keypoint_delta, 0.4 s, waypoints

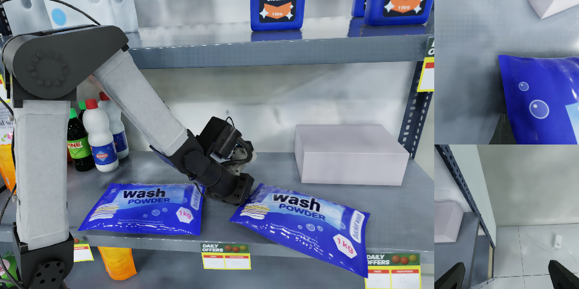R 655 122 433, 12 54 83, 99 1 -15, 92. L 46 422 547, 53 76 38, 75 -21 -62, 0. Camera 440, -2 45 89, 100 6 0

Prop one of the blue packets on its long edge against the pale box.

R500500500 L525497465508495497506499493
